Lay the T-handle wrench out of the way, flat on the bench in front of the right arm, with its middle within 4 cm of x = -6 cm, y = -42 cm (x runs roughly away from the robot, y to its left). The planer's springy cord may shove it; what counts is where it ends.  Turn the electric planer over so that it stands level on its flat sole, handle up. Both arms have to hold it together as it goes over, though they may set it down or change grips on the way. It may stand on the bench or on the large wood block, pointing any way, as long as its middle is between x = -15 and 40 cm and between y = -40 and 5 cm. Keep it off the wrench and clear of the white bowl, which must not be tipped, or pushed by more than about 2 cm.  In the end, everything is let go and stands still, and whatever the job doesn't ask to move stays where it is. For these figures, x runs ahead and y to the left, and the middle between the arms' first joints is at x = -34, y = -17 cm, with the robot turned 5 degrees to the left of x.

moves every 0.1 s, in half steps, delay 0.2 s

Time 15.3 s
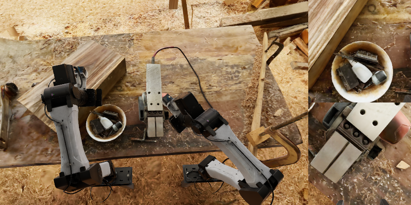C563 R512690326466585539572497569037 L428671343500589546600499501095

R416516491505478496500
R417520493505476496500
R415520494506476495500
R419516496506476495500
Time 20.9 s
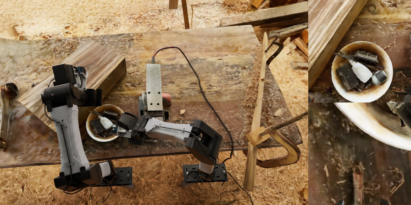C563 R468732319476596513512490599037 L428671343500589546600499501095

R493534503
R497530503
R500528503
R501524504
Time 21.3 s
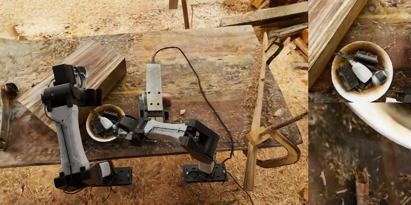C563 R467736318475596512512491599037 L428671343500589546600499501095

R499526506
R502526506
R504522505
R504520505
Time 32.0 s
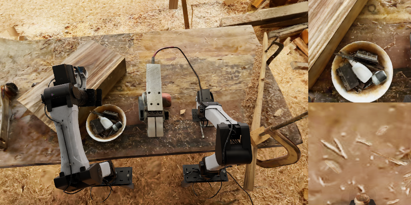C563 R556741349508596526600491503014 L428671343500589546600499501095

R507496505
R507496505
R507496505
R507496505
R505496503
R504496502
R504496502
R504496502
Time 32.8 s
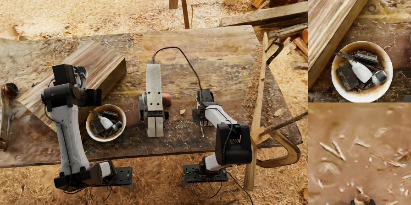C563 R557741349508596526600491502014 L428671343500589546600499501095

R504496502
R504496502
R504496502
R504496502
R504496502
R501496502
R501496502
R500496503
hold
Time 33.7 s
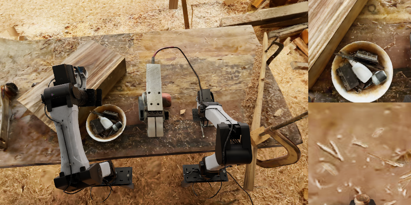C563 R557741349508596526600491502014 L428671343500589546600499501095

R498496501501500502527
R498496501501500502527
R498496501503500500522
R494498499
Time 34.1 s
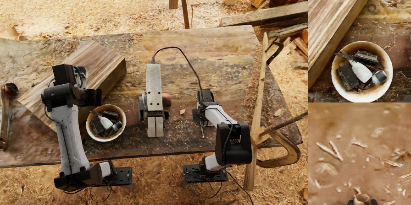C563 R557741349509596527599490501028 L428671343500589546600499501095

R493498501
R494500499
R493498498 L501502502
R493496498 L503504503500500497500
R492484493 L509514518505500491461
R491472489 L516526533509498482461
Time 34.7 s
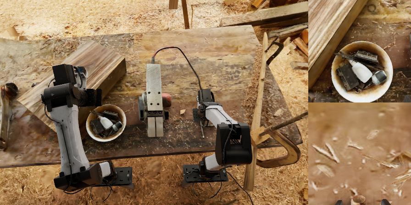C563 R558741350510596527599489501040 L428671343500589546600499501095

R489448483 L529538551516498472478
R486430480 L537538568522496464500
R487436484 L532522562523496468500
R482430491502498506540 L534518568526496469500
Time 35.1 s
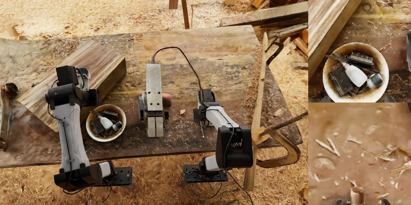C563 R558737348510596528599489501040 L430677346507589545600492502056

R480430491501498507540 L536520574529496466500
R480440491501498507536 L531518560525498470500
R467432501504496515516 L532520562525498467500
R458428506504496520508 L536520566528498467500
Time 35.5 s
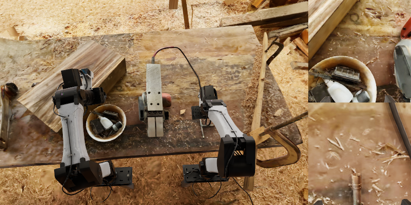C563 R557727348510595530599490502082 L434685353518584551597477504056

R455428511503494523500 L536526564525500467500
R442424514503492526500 L539530564524500466500
R431428510500490531500 L543528568527500463500
R428436507497490531500 L542532564524500466500
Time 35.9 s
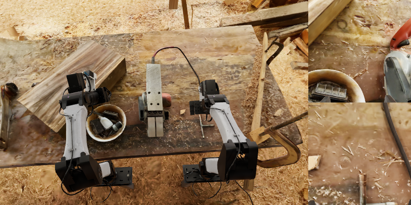C563 R554717351504594534600495503094 L438693360528577557593463504056

R422444509497492531500 L545532562522500464500
R417454508494492531500 L547524562524500463500
R424464505493494526500 L543514553525502467500
R419466511496496524500 L547510552522502464500
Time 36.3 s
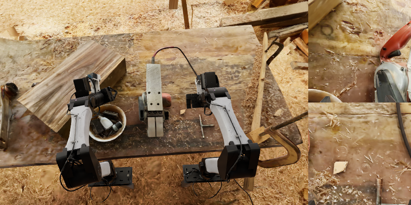C563 R547708355493593537600504507094 L443701366538569562587450503056

R413468514498498523500 L551504554523502461500
R420472513499498518500 L547500549521504465500
R420474519504502517500 L552496548521504460500
R418478523505504516500 L557488552523504456500
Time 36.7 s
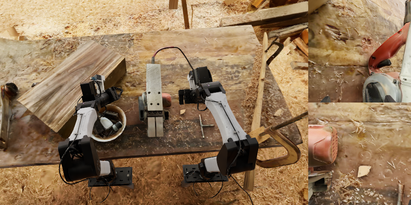C563 R536703358484592536599513511094 L449707371547559566578437500056

R434482523506504513500 L548482541521504465500
R431482533510506510500 L551478541519506464500
R429484537513510507500 L551468544521504460500
R413484542518510503500 L563472549521506452500
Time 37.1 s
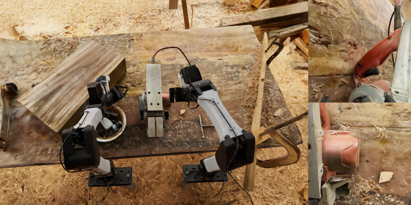C563 R524701360478590536597519512094 L457711378557545568564423497056

R408488546520512502500 L570476549520508448500
R437486540518512503500 L550468537520506461500
R446486541518514503500 L543456534521504462500
R452486539517512502500 L540450530521504465500
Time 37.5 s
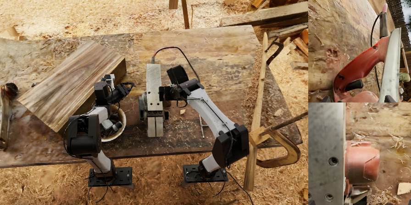C563 R513702363479589540598518513094 L465712383565531569549413494056

R447488540518512501500 L540460530519504466500
R453488531514508501500 L533468522515506475500
R463488527514508501500 L526460523518504478500
R467484526513508503500 L522454524519502479500
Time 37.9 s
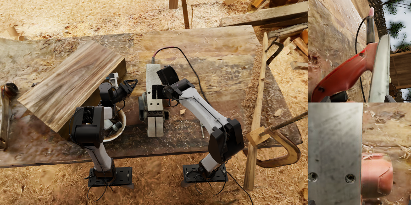C563 R505703367482587547598515510094 L471711388570516570532406490056

R466484525513506503500 L522458524519502482500
R466486522511506504500 L521466519516502485500
R469488520511506504500 L515470519514502486500
R473486517510504502500 L511472517514500489500
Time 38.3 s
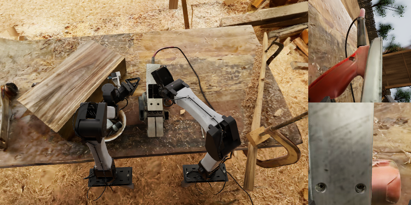C563 R502703369484585550599513508094 L474709390571508570524404487056

R473486517510504502500 L511474517512500490500
R471486518510504502500 L513476516511500488500
R474488516508504504500 L513476516511500491500
R477488513507502505500 L507480512509500492500
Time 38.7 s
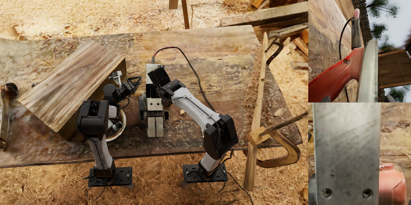C563 R499704371486584553599512507094 L476708392572503569518403484056

R483486511507502505500 L503480510509500495500
R485486510507502505500 L502482509510498497500
R485486510505502503500 L502484509509498498500
R485486510504502505500 L502486509509498498500
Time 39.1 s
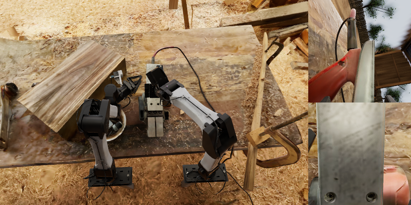C563 R498704371486583554599512507094 L477707392573500569516403484056

R485488507504502505500 L502488509507500499500
R485488507 L502488509507500499500
R487490506 L502488509507500499500
R487490506 L503490507507500499500
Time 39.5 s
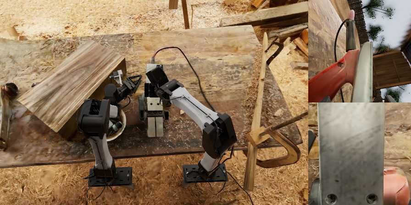C563 R498703372486583554599512506094 L477707392572499569515403483056

R485490504 L503490507507500499500
R487490506 L503490507507500499500
R485490504 L503490507507500499500
R487490506 L503490507507500499500
R487490506 L502490506507500499500
R487490506 L501492504
R487490506 L500494503
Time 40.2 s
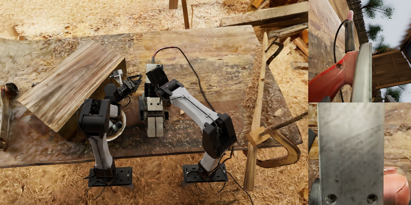C563 R498703372486583554599512506094 L478706393573499569515403482056

R487490506 L498496501
R487490506
R490494503
R494496502
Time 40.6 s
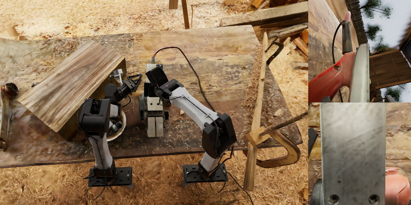C563 R497703372486583555599513506094 L478706393573497569515403480056

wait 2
R498502504 L500500503
R495506507
R491520518 L510498510
R488530523 L518498513
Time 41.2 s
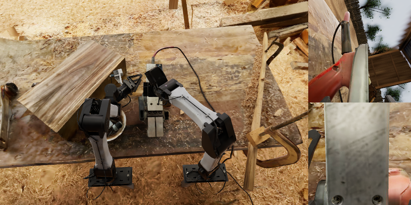C563 R496702372486582555599513506094 L478705393573497569515403480056

R491526520 L520498512
R492524522 L521504514
R494518521 L521508516
R495522519 L521508519494498499500
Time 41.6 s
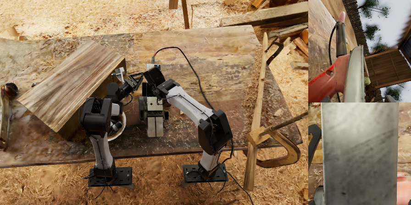C563 R494707375486583555599513506094 L480704395573495568515404477056

R497518515 L517510515493498501500
R499516514 L511510514493498501500
R500516513 L509510514493498501500
R500518513 L511510514
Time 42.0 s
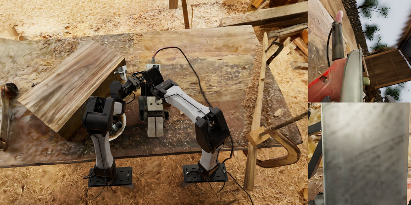C563 R493709377485582555599514506094 L484703397573495568515404477056

R500520513 L513512513
R502518512 L512512511
R503514510 L508512509
R506510508 L503510507
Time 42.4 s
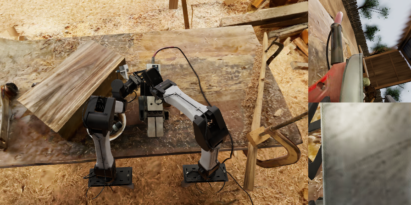C563 R492711378485582556599514506094 L486703399573495568515404478056

R507508505 L501510504
R505506503 L501510502
R505506503 L501510502
R506508501 L501510502
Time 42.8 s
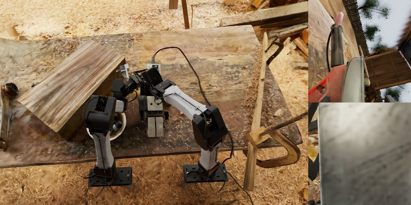C563 R492712379485582556599514506094 L486703400572495569515404478056

R506508501 L501510502
R506508501 L501510502
R506508501 L501510502
R506508501 L501508502
R506508501 L501506502
R504508499
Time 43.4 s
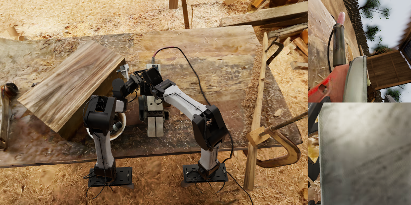C563 R492712379485581556599514506094 L486704400572496569515403479056

R502508496
R499508496
R499506496
R499506496
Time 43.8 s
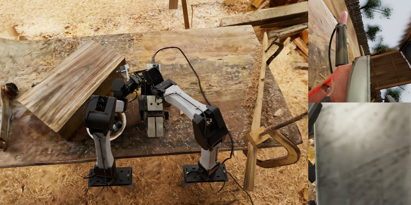C563 R493712380485581556599514506094 L486705400572497569515403480056

R500504497
R500504497
R499504498
R499504498
R500504497
R500502497
R499502498
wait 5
R499500498500500500460 L500500500500500500460
R500500500500500500460 L500500500500500500460
R500498500500500500460 L500500500500500500463
R499498498500500500460 L500496500499500498475
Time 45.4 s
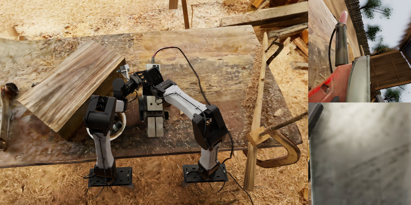C563 R493713380486582556599513506079 L486705400572497569515403480032

R499498498500498503460 L504496499498500501475
R504498499499498506490 L507496499498500504475
R514498499499496514490 L520494499497498513490
R524498498499496521490 L531492500495498519490
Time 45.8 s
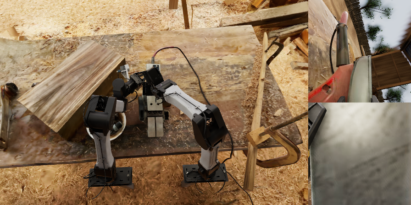C563 R493713380486582556599513506079 L486705400572497569516404479027

R537494501498494532490 L544490500494496531490
R542494502496492537490 L552492501491494536490
R546494499493492539490 L552494501490492539490
R543494496491492540490 L553496498489490540490
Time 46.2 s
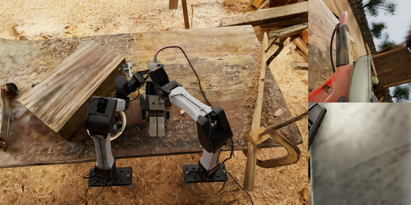C563 R496711380480580557598520506079 L490703400573501569523405477026

R541496493491492540490 L550500495487490541490
R541496490491492540490 L549502494486490543490
R541498490493492542490 L548504492486490543490
R538498490493492542490 L548508492486490543490
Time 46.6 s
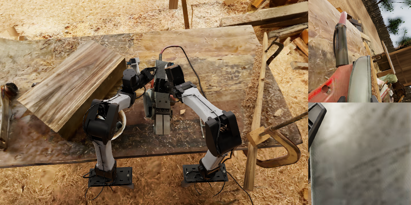C563 R504708381461573556591541509079 L499699401569515571542412477026

R535500490493492539490 L542510492487490541490
R533502486492494538490 L538512490487490538490
R531502485495494538490 L537514488489490540490
R531502485496494539490 L537514488489490540490
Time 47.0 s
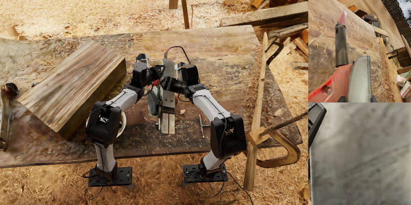C563 R510707382448566554582557510079 L507697402564527572558421479026

R530502486494494541490 L538516490490490542490
R528502487494494541490 L535518492490490542490
R528504487494494541490 L534520491493488542490
R526504487494494541490 L532520492493488542490
